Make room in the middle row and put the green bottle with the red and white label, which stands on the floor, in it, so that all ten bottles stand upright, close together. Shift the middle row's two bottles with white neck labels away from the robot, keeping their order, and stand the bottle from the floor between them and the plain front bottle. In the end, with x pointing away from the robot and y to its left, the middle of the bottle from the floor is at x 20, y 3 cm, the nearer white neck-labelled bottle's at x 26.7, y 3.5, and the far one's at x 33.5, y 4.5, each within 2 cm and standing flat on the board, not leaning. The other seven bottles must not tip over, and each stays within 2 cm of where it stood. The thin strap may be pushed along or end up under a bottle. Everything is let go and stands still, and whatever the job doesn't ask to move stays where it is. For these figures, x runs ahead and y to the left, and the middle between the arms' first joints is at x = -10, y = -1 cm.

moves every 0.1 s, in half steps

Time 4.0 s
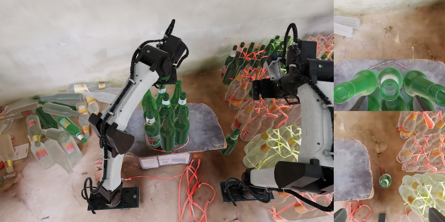C555 R587631359498588548600500505094 L491634384492582557599502511051

hold
hold
L500520504
L499536507
L500546509
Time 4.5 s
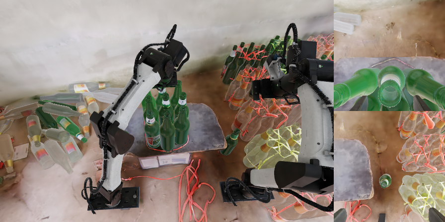C555 R587631359498588548600500505094 L491639384490583554599505511051

L499514507508500494500
L500484509514500488500
L497470508518500487500
L496476506516500487500
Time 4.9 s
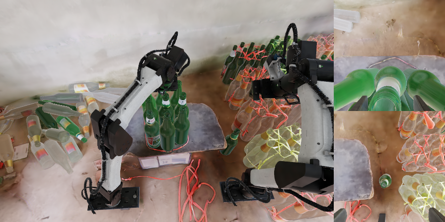C555 R588631359498588548600500505094 L491647385489584553599506511051

L496486504513500489500
L496490506512500492500
L496490506510500493500
L495488507510500493500
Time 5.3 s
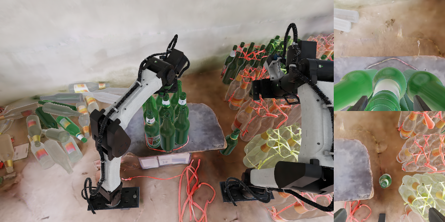C555 R588631359498588548600500505094 L492650385489584553599506511051

L494482505510500493500
L492478502510500493500
L492474502510500493500
L489472501510500493500
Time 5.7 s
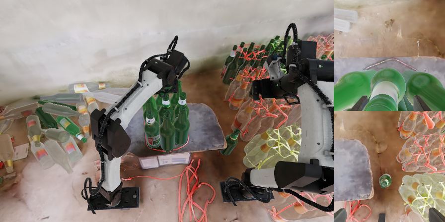C555 R588631359498588548600500505094 L492651386490584554599505511051

L489472501510500493500
L488472499510500493500
L491474500508502494500
L496482502504502496500
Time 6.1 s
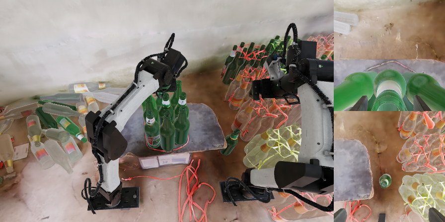C555 R588631359498588548600500505094 L490647385492582557599502512051

L501496502
L503508501
L504508500
L504508500
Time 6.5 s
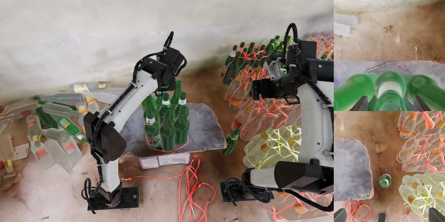C555 R588631359498588548600500505094 L490646386492581558599502511051

L504508500
L504508500
L503508501
L503508501
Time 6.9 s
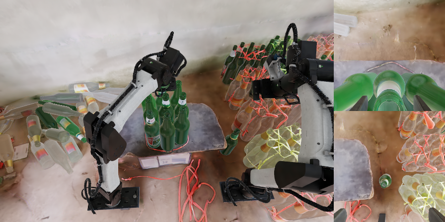C555 R588631359498588548600500505094 L491646386493581558599501511051

L501508502
L501506502
L500506500498500501460
L500506500498500501460
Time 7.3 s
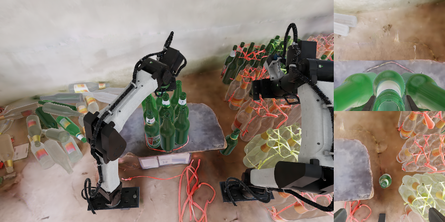C555 R588631359498588548600500505094 L491646386493581558599501510030

L500506500498500501469
L500506500498500501473
L500506500498500501473
L500506500498500501473
L504490513
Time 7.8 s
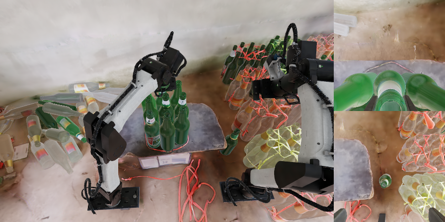C555 R588631359498588548600500505094 L491646386493582557599501510028

L507476528
L509464536
L510454538
L504454525508498498490
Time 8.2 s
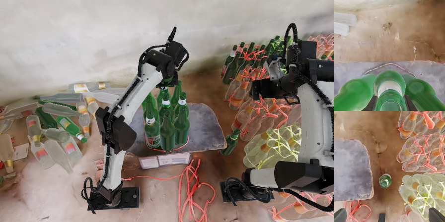C555 R588631359498588548600500505094 L493646391492584553599504510028

L499456512510498497490
L494456496512498496490
L494456496512498496490
L495456498512498496490
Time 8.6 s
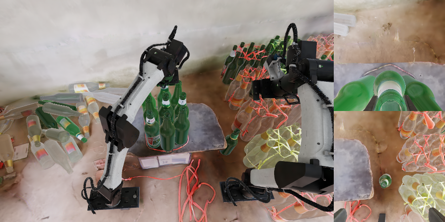C555 R588631359498588548600500505094 L493646392492585553599504510028

L495456498512498496490
L495456498512498496490
L496460502512498496490
L497466504512498496490
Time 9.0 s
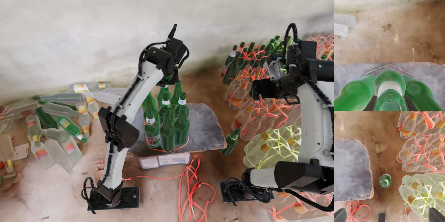C555 R588631359498588548600500505094 L493644392492584554599503510028

L496472502510498497490
L496478500508498498490
L496478502508498498490
L498480501508498498490
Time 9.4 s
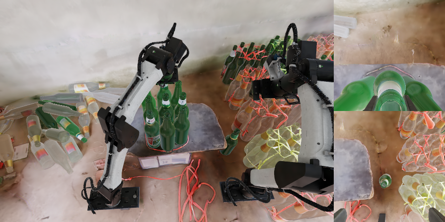C555 R588631359498588548600500505094 L493643392492583554599503510028

L498484501506498499490
L499492503
L502498504
L503504505
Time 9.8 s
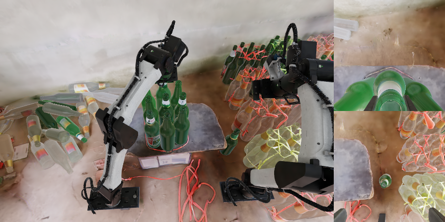C555 R588631359498588548600500505094 L492640392492582557599503511028

L504506504
L502506504
L504506503
L501506502
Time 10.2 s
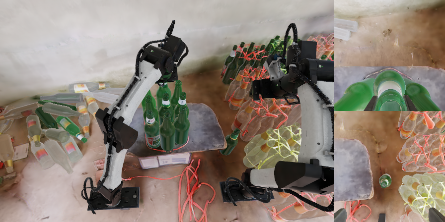C555 R588631359498588548600500505094 L492640392492582557599502511028

L501506502
L501506502
L503506501
L503506501
L497510508
L491514513
L491520518
L489528519
L490532516
L491528509
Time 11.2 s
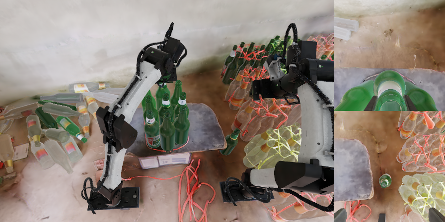C555 R588631359498588548600500505094 L491644394490582556599503513028

L496514504
L496500502501506497490
L497494499501506497490
L497494499
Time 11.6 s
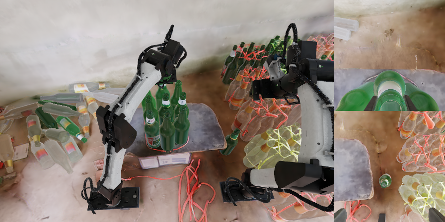C555 R588631359498588548600500505094 L490646395490582557599503513028

L498494496
L497494495
L497494495
L496500493
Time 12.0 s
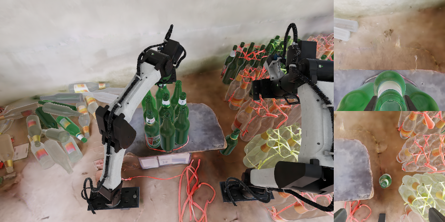C555 R588631359498588548600500505094 L490646396491582557599503512028

L497506495
L500512496
L504512498
L504512500
